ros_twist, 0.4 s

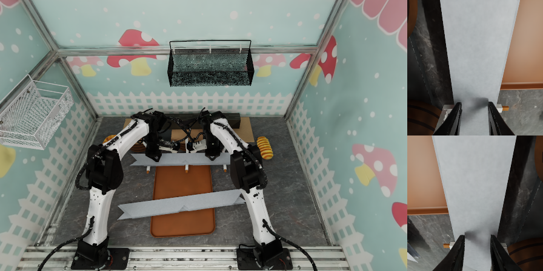R 424 -118 71, -2 -1 -100, 100 2 -2, 32. L 417 145 70, -2 0 -100, -100 -3 2, 32. Camera -119 -75 894, 63 0 -78, 0 -100 0

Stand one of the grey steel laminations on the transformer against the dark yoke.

right_twist: {linear: {x: 0.000, y: 0.001, z: -0.001}, angular: {x: 0.00, y: 0.00, z: 0.00}}
right_gripper: {position: 0.032}
left_twist: {linear: {x: -0.001, y: 0.000, z: 0.001}, angular: {x: 0.00, y: 0.00, z: 0.00}}
left_gripper: {position: 0.032}
